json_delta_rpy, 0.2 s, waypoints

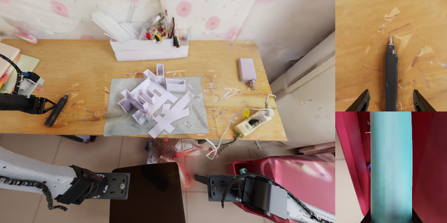R -69 -493 364, 2 -30 -95, 7 -95 30, 39. L 302 515 792, 41 -11 -91, -23 -97 2, 63. Camera 56 -1 1291, 40 1 -92, 2 -100 -1

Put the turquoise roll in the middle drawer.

{"right": {"position": {"x": 0.0, "y": -4.1, "z": -7.8}, "rotation": {"roll": -0.1, "pitch": 0.2, "yaw": 0.3}, "grip": 0.00}, "left": {"position": {"x": -0.1, "y": 0.0, "z": -0.1}, "grip": 0.68}}
